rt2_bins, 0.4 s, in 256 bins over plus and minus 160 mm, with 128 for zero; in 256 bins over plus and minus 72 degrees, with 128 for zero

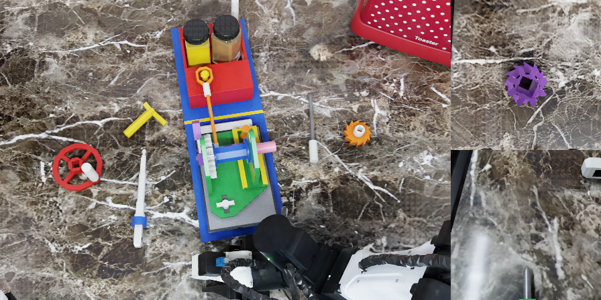R 106 26 13, -1 82 -57, 100 1 -1, 36. L 487 456 107, 45 -1 -89, 5 -100 3, 45. Camera 1 -2 853, 36 1 -93, 0 -100 -1

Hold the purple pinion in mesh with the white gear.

0 128 128 128 128 128 128 156 128 128 128 128 128 128 130
